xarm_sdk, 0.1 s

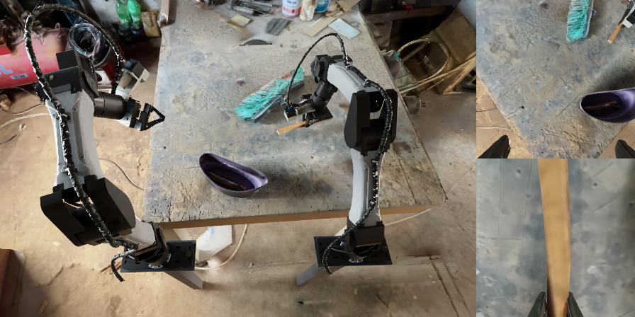R 434 -205 45, -7 19 -98, 95 30 -1, 19. L 310 274 273, 43 -51 -75, -58 -79 20, 92. Camera -160 45 839, 50 0 -87, -3 -100 -1
right.set_servo_cartesian([434.5, -204.5, 44.6, -179.2, -11.6, 107.2])
right.set_gripper_position(175)
left.set_servo_cartesian([310.1, 273.7, 272.7, 165.3, -39.6, -27.1])
left.set_gripper_position(841)

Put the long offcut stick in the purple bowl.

right.set_servo_cartesian([418.3, -191.4, 140.0, -182.4, -12.9, 105.1])
right.set_gripper_position(62)
left.set_servo_cartesian([310.1, 273.7, 272.7, 165.3, -39.6, -27.0])
left.set_gripper_position(850)
